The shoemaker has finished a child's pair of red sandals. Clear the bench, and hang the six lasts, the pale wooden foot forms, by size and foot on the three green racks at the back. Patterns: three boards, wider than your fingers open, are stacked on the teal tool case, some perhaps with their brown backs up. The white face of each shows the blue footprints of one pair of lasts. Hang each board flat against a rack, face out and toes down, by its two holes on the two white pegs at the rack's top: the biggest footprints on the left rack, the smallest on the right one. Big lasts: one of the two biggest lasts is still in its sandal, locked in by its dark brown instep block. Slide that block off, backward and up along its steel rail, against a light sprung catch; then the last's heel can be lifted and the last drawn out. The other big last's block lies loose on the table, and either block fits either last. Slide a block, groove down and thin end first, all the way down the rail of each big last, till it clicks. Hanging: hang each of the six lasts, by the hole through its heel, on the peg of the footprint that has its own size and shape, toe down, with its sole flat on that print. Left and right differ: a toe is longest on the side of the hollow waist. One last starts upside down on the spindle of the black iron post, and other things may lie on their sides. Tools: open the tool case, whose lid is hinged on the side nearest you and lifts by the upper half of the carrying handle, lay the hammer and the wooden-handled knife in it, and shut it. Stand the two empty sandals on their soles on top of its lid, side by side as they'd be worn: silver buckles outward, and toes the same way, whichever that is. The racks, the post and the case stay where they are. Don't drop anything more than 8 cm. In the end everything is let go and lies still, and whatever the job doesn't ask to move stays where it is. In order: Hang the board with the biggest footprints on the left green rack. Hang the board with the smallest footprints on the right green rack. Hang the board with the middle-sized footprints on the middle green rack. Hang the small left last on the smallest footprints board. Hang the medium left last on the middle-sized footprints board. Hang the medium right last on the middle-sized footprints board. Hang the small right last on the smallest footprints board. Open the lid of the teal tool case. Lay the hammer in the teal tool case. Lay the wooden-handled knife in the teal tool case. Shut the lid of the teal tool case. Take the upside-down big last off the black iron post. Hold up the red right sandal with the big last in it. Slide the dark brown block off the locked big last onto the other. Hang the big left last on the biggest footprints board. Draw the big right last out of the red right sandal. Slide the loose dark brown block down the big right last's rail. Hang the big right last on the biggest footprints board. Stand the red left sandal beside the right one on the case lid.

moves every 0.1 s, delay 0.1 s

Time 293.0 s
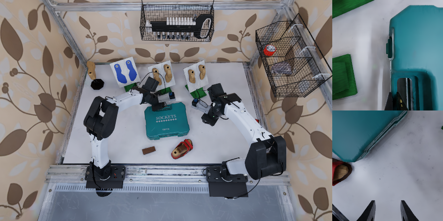C563 R544709343482597515557498582034 L492726373554583513513507401006

L501508505493498498495
L501508504493498498495
L501508504494498498495
L501509504493497498495
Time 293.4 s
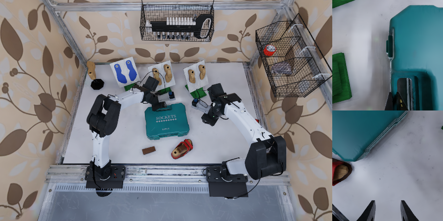C563 R544709343482597515557498582034 L492729374555583508513501401006

L503505506496498498495
L504502508500499497495
L504500508
L504500508
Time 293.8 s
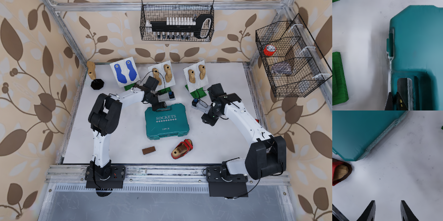C563 R544709343482597515557498582034 L492730374555583506513498401006

L504500508
L504500508
L504500508
L504500508
L504500507
L503500507
L503500506
L503500505
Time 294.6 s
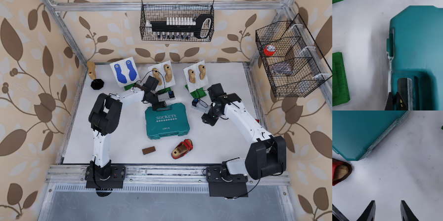C563 R544709343482597515557498582034 L493730375556583506514498401006

L503500503
L502500502
L502500501
L502500501
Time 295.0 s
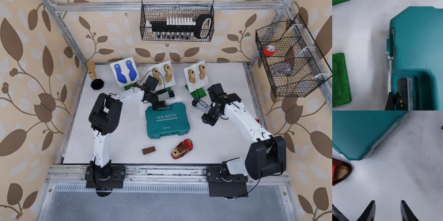C563 R544709343482597515557498582034 L493730375557582507514498401006

L503499502501500499519
L503499503501500499519
L494485499502501500514
L482473487499503502500
L478471489501500503500
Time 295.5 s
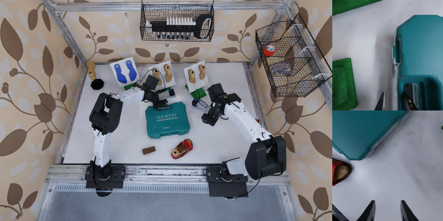C563 R544709343482597515557498582034 L494729378560580509515500401024

L475470491502497503500
L467473494504491503500
L460484492502487503500
L453491492500484503538
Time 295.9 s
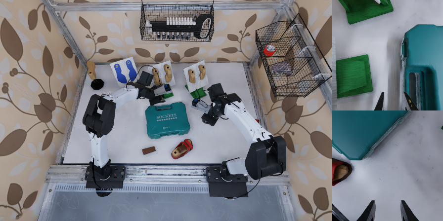C563 R544709343482597515557498582034 L487720381562576519523506403024

L450491497501483502538
L457490497502485501520
L459489498502485501500
L459490498502485500500
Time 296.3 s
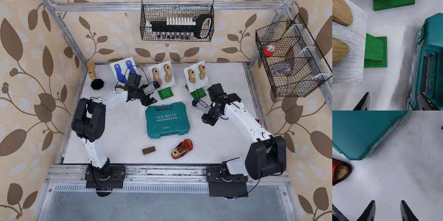C563 R544709343482597515557498582034 L474717385560573533540508409062

L461493496501486501500
L458494497501485501500
L457494498502485501500
L461495496501486501500
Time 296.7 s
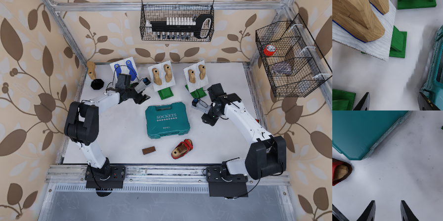C563 R544709343482597515557498582034 L462714389556569546555510417062

L459495497502485500500
L459495498502484500500
L460496497502485500500
L459495499502484500500
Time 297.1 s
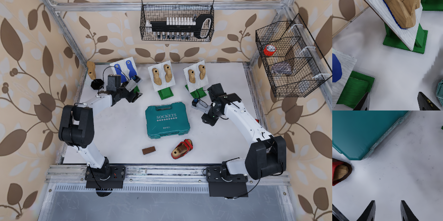C563 R544709343482597515557498582034 L449712393550564558568512428062

L458495499503483500500
L461497498502484500500
L460498498502484500500
L458498500502483500500
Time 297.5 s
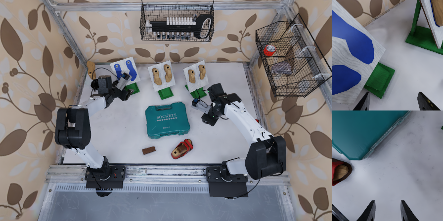C563 R544709343482597515557498582034 L437709397542558569580513441062

L461498498502484500500
L460499499502483499500
L460500500502483499500
L462502499502484499500
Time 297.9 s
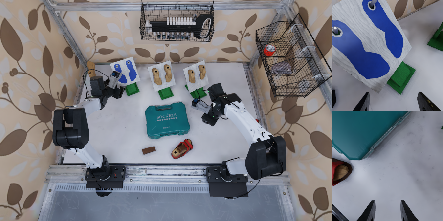C563 R544709343482597515557498582034 L424707401532552579589513456062

L460505500501483499500
L459510500501482498500
L463514500499483498500
L461518500498482498500
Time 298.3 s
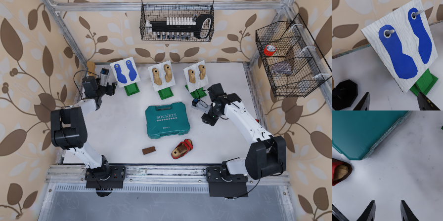C563 R544709343482597515557498582034 L411704406520544588595513472062

L460518501499482497500
L462517500499483497500
L460516501499482497500
L459515503500481497500
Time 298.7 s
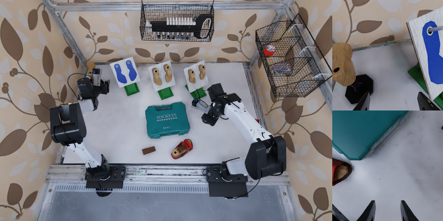C563 R544709343482597515557498582034 L399706409507539592599509488062

L464513503500482498500
L463511505501482498500
L465508506501482498500
L467507506501483498500
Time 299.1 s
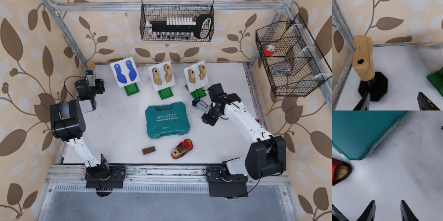C563 R544709343482597515557498582034 L388708412495535594600504504062

L474508502500486499500
L479509501499487499500
L483510500499488499500
L485510501498488499500
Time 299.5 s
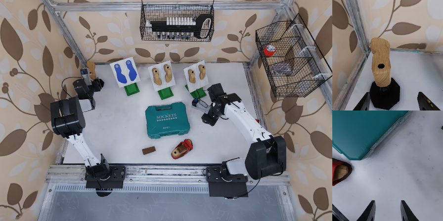C563 R544709343482597515557498582034 L381708415485531594599501515062

L488511501497491500500
L491511501495493500500
L494512502495495501500
L496514502494496501500
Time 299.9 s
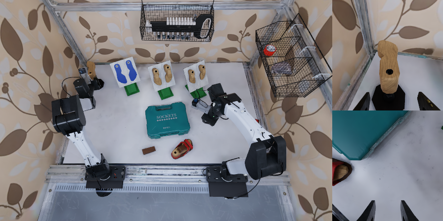C563 R544709343482597515557498582034 L379708417481528594598499520062

L496516502493496501500
L498516499493497501500
L499515497493497501500
L500515494492497501500
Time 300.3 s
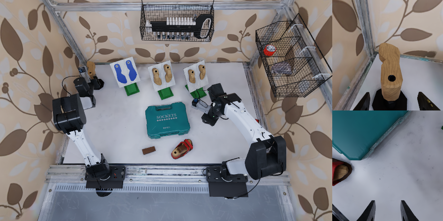C563 R544709343482597515557498582034 L378709419480528594598499521062

L500514494492497501500
L500514494493497501500
L500514494493497501500
L501514494493498501500
L501513495493499501500
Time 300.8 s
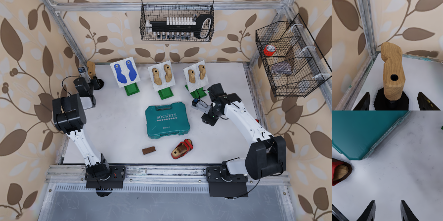C563 R544709343482597515557498582034 L376710419478529593597499524062

L502510496494500500500
L503506497496500501500
L503502498
L503498499
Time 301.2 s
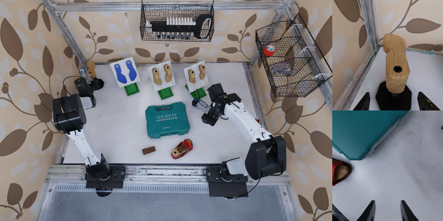C563 R544709343482597515557498582034 L377713417477534591597501525062

L501497499
L500497499
L500497499
L500497499
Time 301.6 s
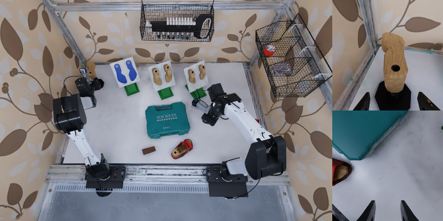C563 R544709343482597515557498582034 L377713417477534591597502524062

L500496500
L500496500
L500495501
L500495500
L500495501
L500495501
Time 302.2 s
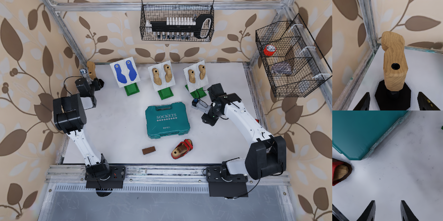C563 R544709343482597515557498582034 L377713417477535591597502524062

L500497501
L500498501
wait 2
L501500510
L502503519501501500500
L501505526
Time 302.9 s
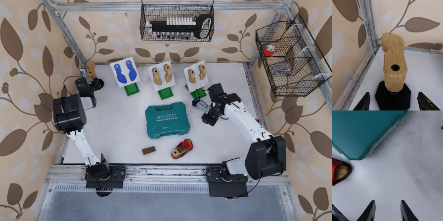C563 R544709343482597515557498582034 L377711419477533592597502524062

L499513528
L498524520497500498500
L497528515495499498500
L497527513495499498500
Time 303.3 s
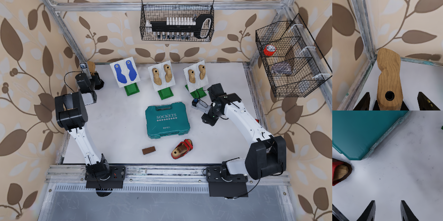C563 R544709343482597515557498582034 L377709426478529593597502523062

L497524513495499498500
L498523512495499498500
L498525511495499498500
L499525508495499498500
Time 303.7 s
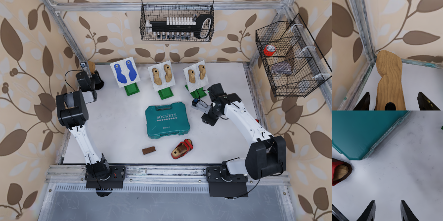C563 R544709343482597515557498582034 L376709429477528593597502523062

L497526505494499498500
L494525501494498498500
L494523501495499498500
L495523502495499498500
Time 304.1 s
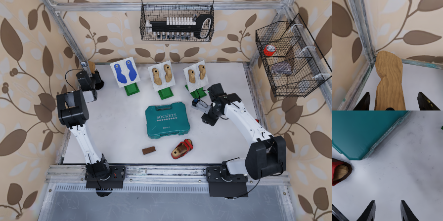C563 R544709343482597515557498582034 L376710430477529593597502523062

L497522502495499498500
L497523502495499498500
L497523502495499498500
L497523502495499498500
L498521501495499498500
L498513500497499499500
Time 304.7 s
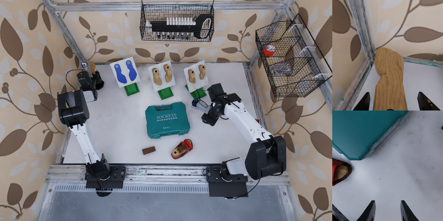C563 R544709343482597515557498582034 L376715430477532592597502523062

L498504500
L498498501
L499497501
L499498500
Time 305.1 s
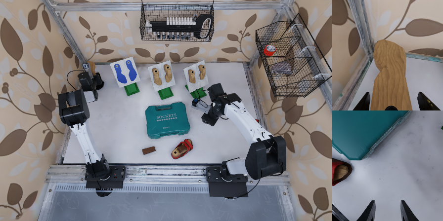C563 R544709343482597515557498582034 L376716430477533591597502524062

hold
hold
L500499500500500500460
L500499500500500500460
L500499500501500500460
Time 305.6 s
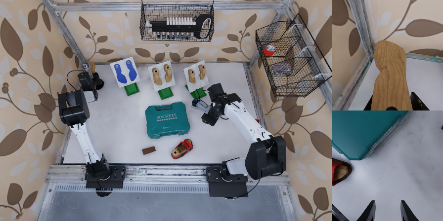C563 R544709343482597515557498582034 L375716430476533591597502525034

L502499500500501500467
L501499500500501500467
L501499500500501500467
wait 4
L500495500501500500490
L500490500
L500486500502500501490
L500483501503500501490
L500479501504500501490
L500475501505500501490
L500471501505500501490
L500467501506500502490
L500463501507500502490
L500459501508500502490
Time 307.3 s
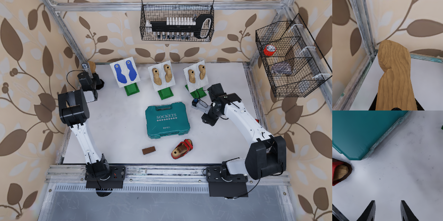C563 R544709343482597515557498582034 L375716430476534591597502525034

L500459501508500502490
L500459501508500502490
L500459501508500502490
L500459501508500502490
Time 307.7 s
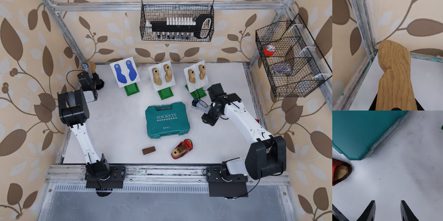C563 R544709343482597515557498582034 L375716430476534591597502525034

L499459501508500502490
L499459502509500503490
L499460502509500503490
L498462503510499503490
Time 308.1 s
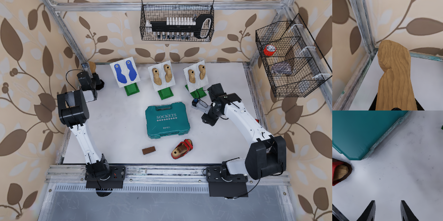C563 R544709343482597515557498582034 L375712430477533591597502524034

L498477503507499502490
L499503501
L499521500495500499490
L500524500494500499490
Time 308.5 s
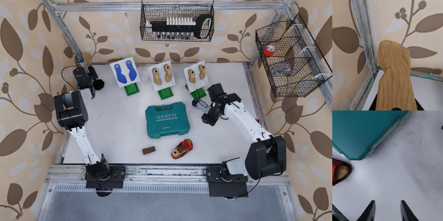C563 R544709343482597515557498582034 L375700431476522595597502524034

L500523500494500499490
L500523500495500498490
L500519500495500498490
L500511499497500499490
